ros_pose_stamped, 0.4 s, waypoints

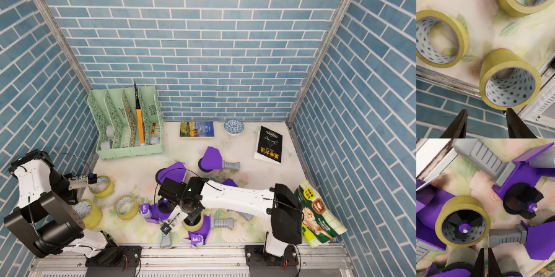R 139 30 130, 16 18 -97, 62 75 25, 5. L 183 467 144, -1 -1 -100, -91 -43 1, 45. Camera -124 -48 880, 64 -1 -77, -1 -100 1
right_pose: {position: {x: 0.1390, y: 0.0298, z: 0.1297}, orientation: {x: 0.338, y: 0.933, z: 0.115, w: 0.046}}
right_gripper: {position: 0.0050}
left_pose: {position: {x: 0.1831, y: 0.4671, z: 0.1442}, orientation: {x: 0.844, y: -0.536, z: -0.002, w: 0.006}}
left_gripper: {position: 0.0454}

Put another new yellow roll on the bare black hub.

right_pose: {position: {x: 0.1390, y: 0.0298, z: 0.1296}, orientation: {x: 0.337, y: 0.933, z: 0.115, w: 0.045}}
right_gripper: {position: 0.0040}
left_pose: {position: {x: 0.1864, y: 0.4698, z: 0.0849}, orientation: {x: 0.844, y: -0.536, z: -0.003, w: 0.005}}
left_gripper: {position: 0.0449}
